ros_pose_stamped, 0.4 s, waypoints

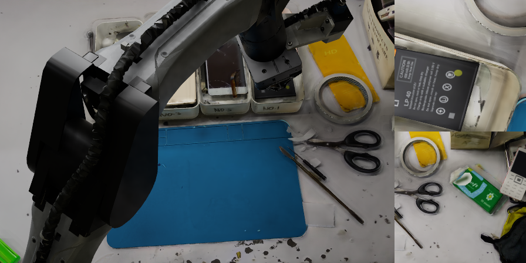R 272 -277 322, 48 0 -87, 0 -100 0, 93. L 429 -72 89, 18 -21 -96, -94 -32 -10, 49. Camera -4 5 704, 48 4 -88, 1 -100 -4
right_pose: {position: {x: 0.2720, y: -0.2771, z: 0.3218}, orientation: {x: 0.968, y: 0.001, z: 0.250, w: 0.001}}
right_gripper: {position: 0.0931}
left_pose: {position: {x: 0.4292, y: -0.0725, z: 0.0894}, orientation: {x: 0.800, y: -0.583, z: 0.135, w: 0.034}}
left_gripper: {position: 0.0489}

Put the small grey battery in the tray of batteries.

right_pose: {position: {x: 0.2720, y: -0.2770, z: 0.3220}, orientation: {x: 0.968, y: 0.001, z: 0.251, w: 0.001}}
right_gripper: {position: 0.0932}
left_pose: {position: {x: 0.4500, y: -0.0789, z: 0.0957}, orientation: {x: 0.790, y: -0.593, z: 0.153, w: 0.031}}
left_gripper: {position: 0.0362}
